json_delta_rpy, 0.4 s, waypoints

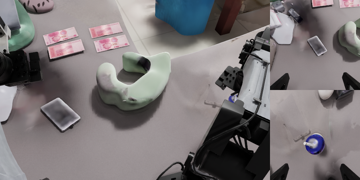R 179 -373 156, 15 -25 -96, -85 -53 0, 95. L 273 221 311, 48 -1 -88, 0 -100 1, 95. Camera -111 27 721, 56 -14 -82, -24 -97 0

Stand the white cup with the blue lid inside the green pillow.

{"right": {"position": {"x": 8.8, "y": -20.4, "z": -86.5}, "rotation": {"roll": 0.1, "pitch": 0.3, "yaw": -0.6}}}
